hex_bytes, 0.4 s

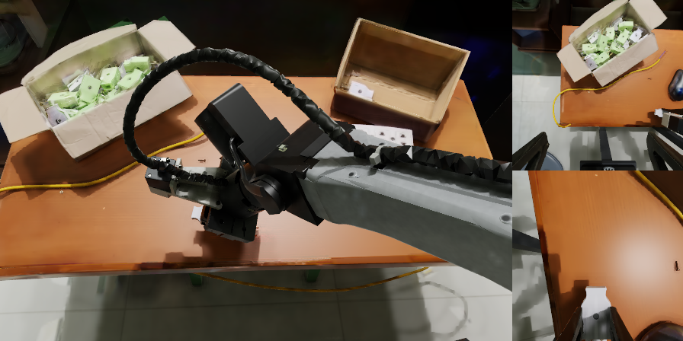R -57 493 183, -49 87 8, 15 0 99, 26. L -279 250 211, -1 89 45, 100 -1 5, 93. Camera 553, 2 89 46, 100 -2 0

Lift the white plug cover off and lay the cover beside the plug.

7F07F79667FF7F980AC86800800800800800800000
